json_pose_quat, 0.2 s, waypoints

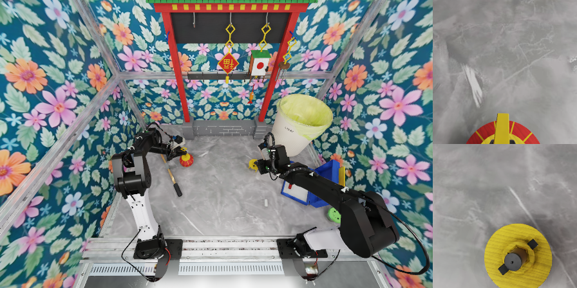R 372 -179 103, 61 21 -76, 32 -95 0, 32. L 434 236 114, 16 -84 -52, -98 -18 0, 5. Camera -46 62 799, 62 0 -78, 0 -100 0
{"right": {"position": [0.372, -0.179, 0.103], "rotation": [0.058, -0.926, -0.151, -0.341], "gripper": 0.032}, "left": {"position": [0.434, 0.236, 0.114], "rotation": [0.313, 0.670, -0.557, 0.377], "gripper": 0.005}}

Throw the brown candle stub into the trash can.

{"right": {"position": [0.392, -0.166, 0.079], "rotation": [0.058, -0.924, -0.155, -0.344], "gripper": 0.038}, "left": {"position": [0.438, 0.210, 0.152], "rotation": [0.289, 0.686, -0.528, 0.409], "gripper": 0.000}}
